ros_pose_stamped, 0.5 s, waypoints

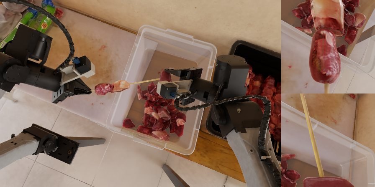R 344 -16 224, 17 83 -53, 80 20 57, 44. L 217 193 219, 17 -66 -73, -81 -51 27, 3. Camera 148 -7 742, 23 9 -97, 38 -93 0
right_pose: {position: {x: 0.3440, y: -0.0164, z: 0.2243}, orientation: {x: -0.433, y: -0.760, z: -0.461, w: 0.150}}
right_gripper: {position: 0.0441}
left_pose: {position: {x: 0.2171, y: 0.1930, z: 0.2191}, orientation: {x: 0.837, y: -0.408, z: 0.236, w: 0.278}}
left_gripper: {position: 0.0026}

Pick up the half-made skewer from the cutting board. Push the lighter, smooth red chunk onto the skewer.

right_pose: {position: {x: 0.3219, y: 0.0190, z: 0.2252}, orientation: {x: -0.431, y: -0.759, z: -0.464, w: 0.152}}
right_gripper: {position: 0.0304}
left_pose: {position: {x: 0.2161, y: 0.1937, z: 0.2181}, orientation: {x: 0.838, y: -0.408, z: 0.234, w: 0.278}}
left_gripper: {position: 0.0000}
